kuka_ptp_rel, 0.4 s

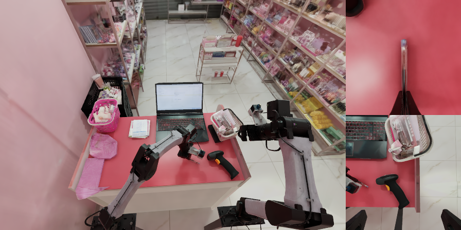R joints -12 76 98 -84 -7 -11, 274 -347 326, 48 2 -87, 1 -100 -2, 95. L joints -46 147 129 -69 19 72, 310 -93 26, -20 -26 -94, -87 48 5, 6. Camera -81 24 901, 65 -4 -76, -6 -100 -1

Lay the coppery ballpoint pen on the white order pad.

R: GRIP(94.6)
L: PTP_REL {A1 0.16, A2 0.36, A3 5.19, A4 -4.71, A5 0.04, A6 0.33}
L: GRIP(0.0)
